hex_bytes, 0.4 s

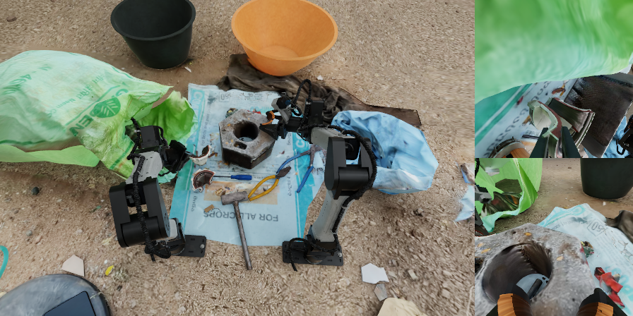R 125 753 597, -88 28 37, 39 3 92, 71. L -162 813 476, 47 73 50, 42 -68 60, 13. Camera 894, 2 87 50, 100 -2 0

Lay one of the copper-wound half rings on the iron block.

8057F78017F880C7F94F0800800800800800800FFF
